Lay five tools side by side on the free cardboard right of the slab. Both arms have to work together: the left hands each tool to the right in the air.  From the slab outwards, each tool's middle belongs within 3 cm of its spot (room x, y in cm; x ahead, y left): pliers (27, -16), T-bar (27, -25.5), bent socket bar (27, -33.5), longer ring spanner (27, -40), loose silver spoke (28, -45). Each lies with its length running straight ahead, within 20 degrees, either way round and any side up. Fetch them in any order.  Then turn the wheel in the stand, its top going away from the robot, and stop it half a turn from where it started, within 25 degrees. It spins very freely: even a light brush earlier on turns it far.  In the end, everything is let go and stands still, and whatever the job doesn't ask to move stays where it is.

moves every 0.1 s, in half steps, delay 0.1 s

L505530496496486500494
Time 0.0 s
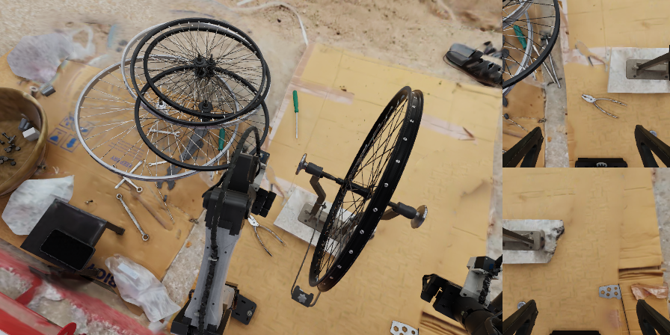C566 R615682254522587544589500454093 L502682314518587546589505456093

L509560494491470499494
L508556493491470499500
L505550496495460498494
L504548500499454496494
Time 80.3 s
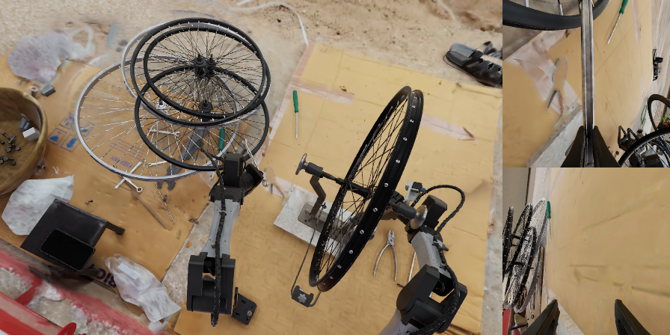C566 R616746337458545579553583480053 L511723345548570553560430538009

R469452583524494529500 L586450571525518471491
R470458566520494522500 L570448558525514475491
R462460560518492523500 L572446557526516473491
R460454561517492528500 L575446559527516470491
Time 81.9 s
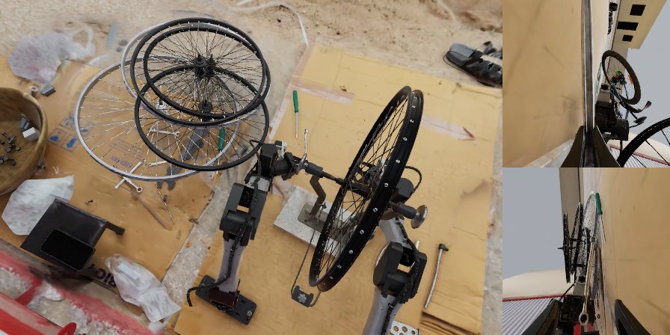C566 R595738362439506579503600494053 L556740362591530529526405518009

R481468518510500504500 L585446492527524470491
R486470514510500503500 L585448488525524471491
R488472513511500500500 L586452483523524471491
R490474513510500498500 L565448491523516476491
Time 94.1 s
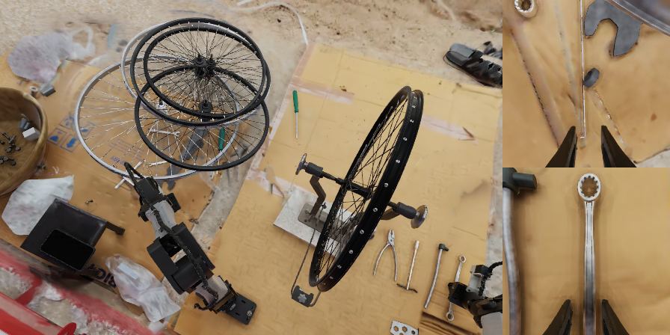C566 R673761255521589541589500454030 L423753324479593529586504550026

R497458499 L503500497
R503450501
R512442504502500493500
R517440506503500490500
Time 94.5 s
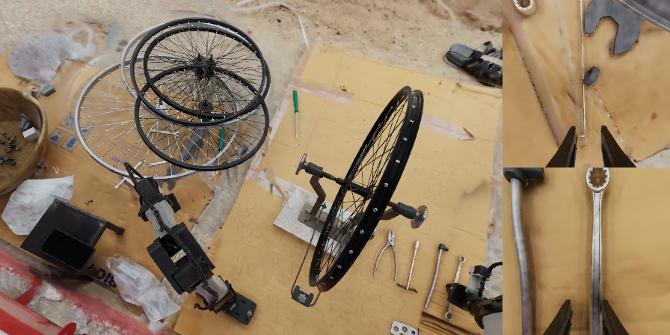C566 R671759254516590540589504455030 L424753324479594528586504550026

R517444506503500490500
R517448506503500490500
R517450506503500490500
R517450506503500490500
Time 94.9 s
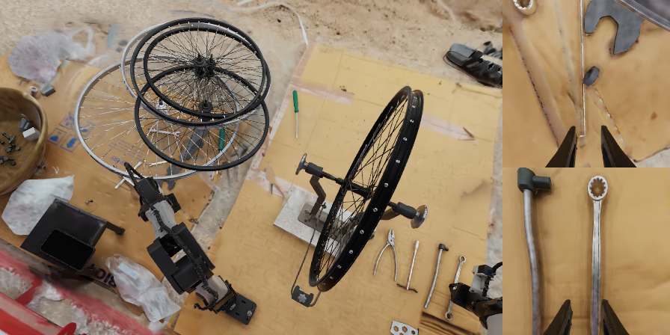C566 R671756254516591539589505455030 L424753324479594528586504551026

R520454507504500488500
R520458507504500488500
R520462507504500488500
R520466507504500490500
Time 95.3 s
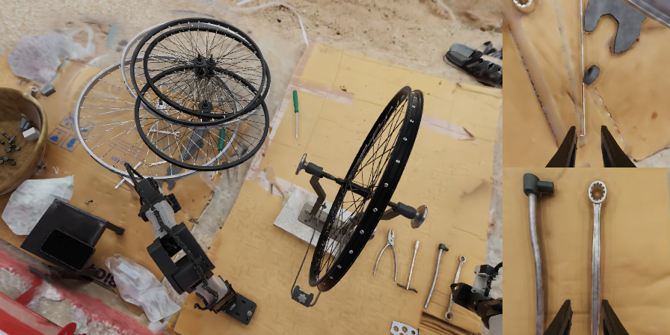C566 R671754254516591539589504455030 L424753323480594528586504551026

R520466507504500488500
R520466507504500488500
R520468507502502488500
R517476506503502490500
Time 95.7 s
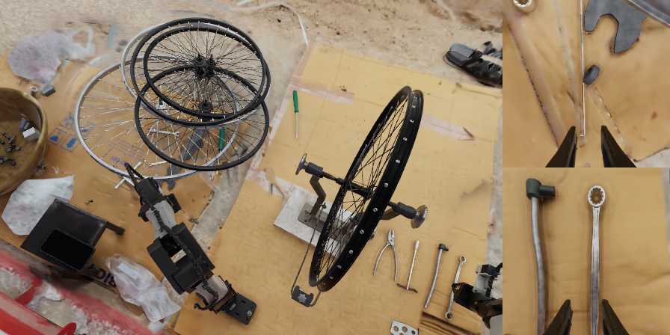C566 R671752254517590540589503455030 L424753323480594528586504551026

R512490504
R504502500
R502506499
R499506498
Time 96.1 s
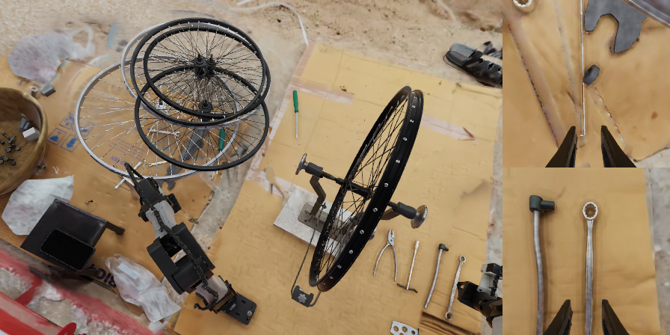C566 R673749255520589542589501455030 L424753323480594528586504551026

R499506498
R499506496
R497506497
R497506497
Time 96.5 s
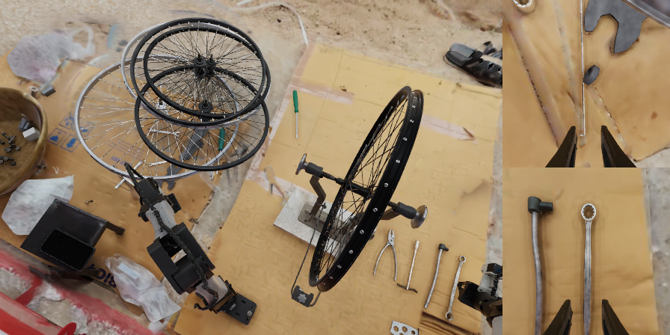C566 R674749255521589541589500455030 L424753323479594528586504551026

R497506497
R497506499
R496506500
R496506500 L494516502
R497506499 L488530503497500499500
R497504499 L484538502
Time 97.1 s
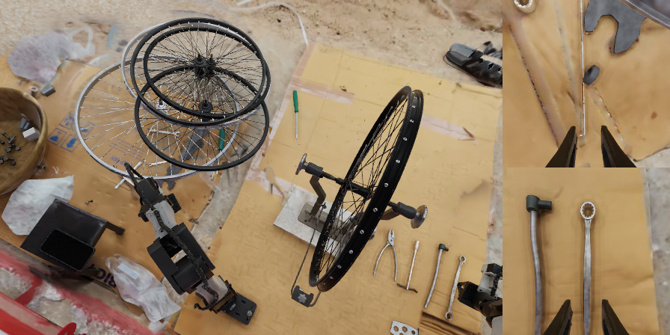C566 R673749255521589541589500454030 L424753323479594528586504551026

L486538503
L488540503
L489538504
L491540504
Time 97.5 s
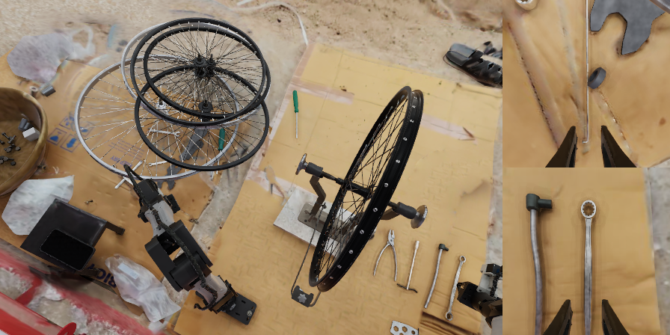C566 R673749255521589541589500454030 L422756324479594528585504552026

L492542501
L494536500
L494534500
L496536500
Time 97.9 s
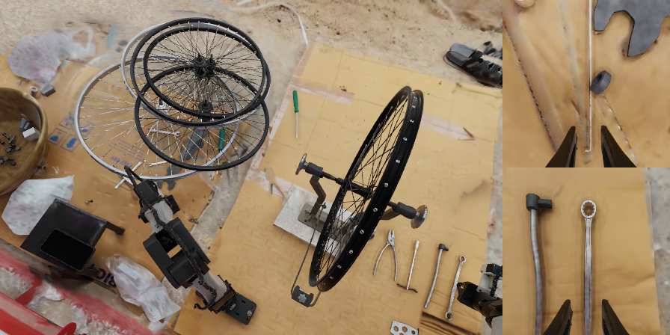C566 R673749255521589541589500454030 L421758324479594528585504552026

L497538499
L499536498497502497500
L497530499
L497524499
